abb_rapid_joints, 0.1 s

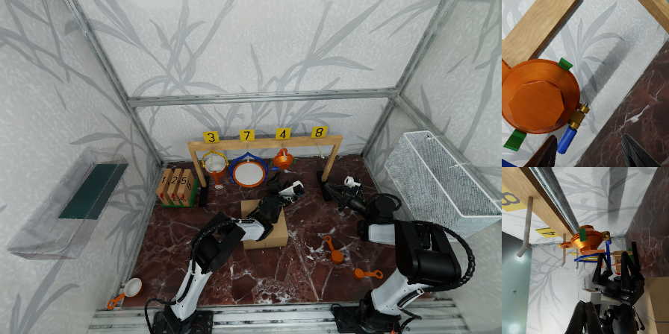R joints -11 101 35 79 -61 111, 399 -235 210, 63 77 10, -6 18 -98, 0. L joints -45 130 74 61 -25 53, 475 -74 170, 93 -35 8, -17 -62 -76, 61. Camera -54 50 869, 65 1 -76, -2 -100 -3
T_ROB_R: MoveAbsJ [-11.0,101.1,35.2,79.4,-61.5,110.7], vmax, fine, tool0;
T_ROB_R: g_MoveTo 0.0;
T_ROB_L: MoveAbsJ [-44.5,129.7,74.2,61.1,-24.8,52.9], vmax, fine, tool0;
T_ROB_L: g_MoveTo 60.9;

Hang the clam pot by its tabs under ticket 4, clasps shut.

T_ROB_L: MoveAbsJ [-47.3,127.7,74.5,69.3,-33.1,47.0], vmax, fine, tool0;
T_ROB_L: g_MoveTo 90.4;
